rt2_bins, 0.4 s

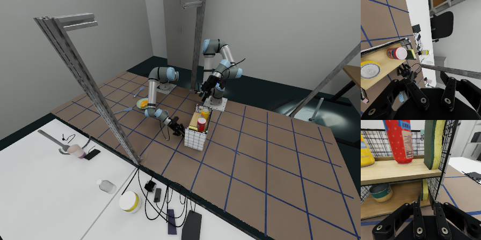R 655 257 82, 7 88 -47, 100 -7 0, 31. L 545 329 432, 80 -18 -57, 55 -18 82, 80. Camera 1221 500 955, -60 -30 -74, -45 89 1

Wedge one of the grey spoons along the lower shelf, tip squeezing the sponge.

0 128 128 128 128 128 128 165 128 128 128 128 128 128 24
